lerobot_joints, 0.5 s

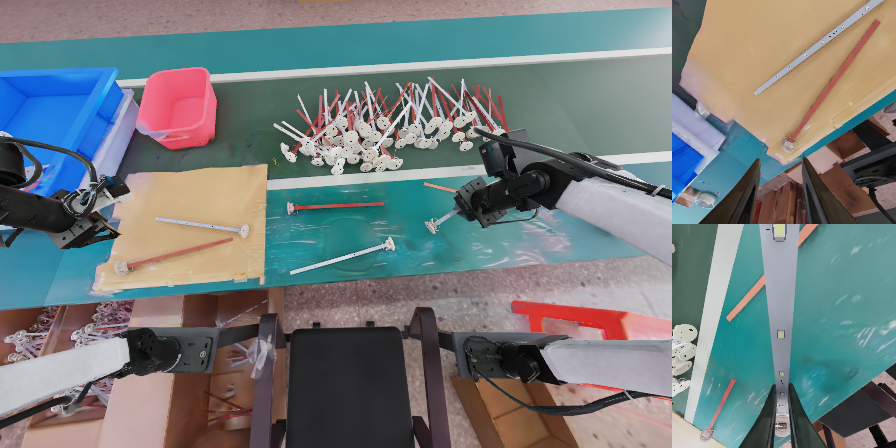R joints 15 97 69 -49 3 71, 345 -311 98, 25 3 -97, -80 -56 -22, 10. L joints 23 84 72 -69 1 67, 261 513 161, 15 7 -99, -68 -72 -15, 39. Camera 95 1 610, 37 1 -93, 1 -100 -1
{"right_j1.pos": 15.4, "right_j2.pos": 96.9, "right_j3.pos": 69.5, "right_j4.pos": -48.8, "right_j5.pos": 3.0, "right_j6.pos": 71.4, "right_grip.pos": 11, "left_j1.pos": 23.0, "left_j2.pos": 84.0, "left_j3.pos": 72.2, "left_j4.pos": -69.2, "left_j5.pos": 0.6, "left_j6.pos": 66.9, "left_grip.pos": 43}

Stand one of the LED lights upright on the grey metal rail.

{"right_j1.pos": 30.0, "right_j2.pos": 98.6, "right_j3.pos": 76.2, "right_j4.pos": -40.6, "right_j5.pos": 18.5, "right_j6.pos": 62.3, "right_grip.pos": 0, "left_j1.pos": 27.9, "left_j2.pos": 87.1, "left_j3.pos": 60.5, "left_j4.pos": -61.6, "left_j5.pos": -3.1, "left_j6.pos": 96.8, "left_grip.pos": 42}
